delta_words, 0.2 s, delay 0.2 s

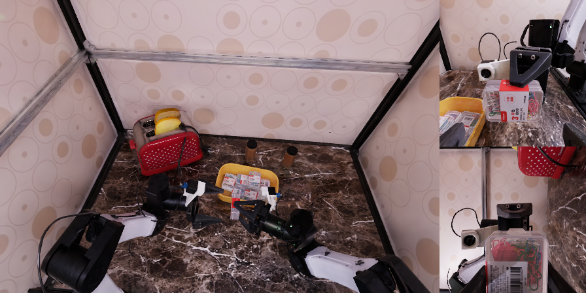R 66 662 319, -90 -1 44, -1 100 0, 48. L 5 659 330, 100 0 -9, -9 1 -100, 94. Camera 859, 1 76 65, 100 -2 0

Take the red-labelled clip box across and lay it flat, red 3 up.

R left 1 down 2 away 1 tipaway 0 close 44 L right 0
